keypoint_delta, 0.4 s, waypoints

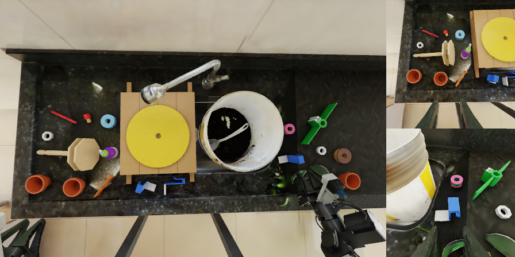R 419 608 -103, -14 52 84, 99 -1 16, 37. L -316 430 -173, 0 82 57, 100 0 0, 31. Camera 692, 6 99 8, 100 -6 0

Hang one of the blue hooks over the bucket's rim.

R505496506494496501503496503 L500500500505500500496500500
